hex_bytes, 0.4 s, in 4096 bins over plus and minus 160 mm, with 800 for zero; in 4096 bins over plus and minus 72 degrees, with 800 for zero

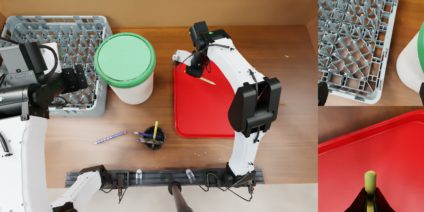R 139 685 376, -13 99 8, 35 -3 94, 9. L -288 488 255, -14 77 63, 98 1 21, 93. Camera 785, 0 95 31, 100 0 0

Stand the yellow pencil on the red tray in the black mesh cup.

9BF2DF51C7F4A6581FFFF800800800800800800000
